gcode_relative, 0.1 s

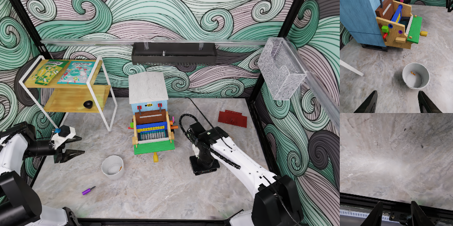R 202 -188 133, -1 2 -100, 22 -97 -2, 40. L 268 294 219, 40 -75 -53, -91 -41 -10, 58. Camera -124 -68 885, 65 1 -76, 1 -100 0

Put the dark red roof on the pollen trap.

T1 G91 G1 X14.8 Y2.0 Z-2.0 A2.2 B-1.4 C-0.3 S40.6
T2 G91 G1 X0.0 Y0.0 Z0.0 A0.0 B0.0 C0.0 S58.2
